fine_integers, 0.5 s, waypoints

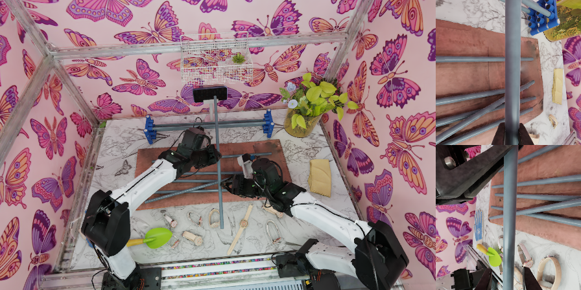R 255 -48 171, 38 76 -52, 11 -60 -79, 29. L 379 -28 173, 42 -62 -67, -11 -76 63, 12. Camera -97 1 943, 56 -4 -83, -8 -100 -1
25502,-4763,17071,-21623,932,-4974,2926,37879,-2833,17293,23749,585,5711,1216

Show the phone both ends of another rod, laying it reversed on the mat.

22821,-8539,18920,-22534,-2215,-6754,2992,39080,-5772,18324,23371,-9905,7208,0
